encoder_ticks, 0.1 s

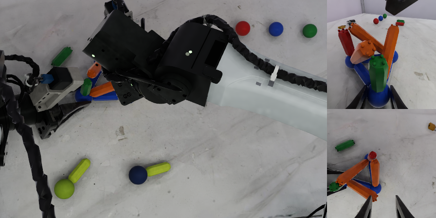R joints 58 118 102 -59 29 29, 309 42 123, 52 -5 -85, 35 -90 27, 34. L joints -7 116 22 66 60 25, 298 123 24, 34 -91 -24, -94 -35 1, 33. Camera 3 201 728, 34 -30 -89, -11 -95 27
2711,3388,3214,1381,2375,2378,34,1974,3362,2294,2805,2729,2329,33

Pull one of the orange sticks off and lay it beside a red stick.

2723,3431,3270,1391,2396,2401,34,1978,3358,2291,2803,2712,2325,0
